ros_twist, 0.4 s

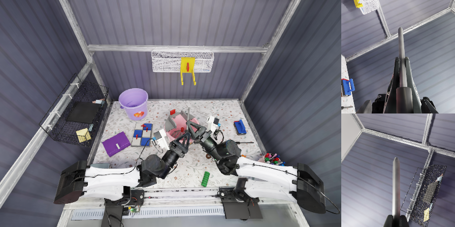R 220 -23 377, 64 67 39, 41 13 -90, 8. L 173 -4 351, 76 -60 24, -41 -16 90, 54. Camera -141 71 878, 64 -2 -76, -2 -100 1

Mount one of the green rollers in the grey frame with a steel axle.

right_twist: {linear: {x: 0.000, y: 0.000, z: 0.000}, angular: {x: 0.00, y: 0.00, z: 0.00}}
right_gripper: {position: 0.000}
left_twist: {linear: {x: 0.000, y: 0.001, z: 0.000}, angular: {x: 0.00, y: 0.00, z: 0.00}}
left_gripper: {position: 0.054}
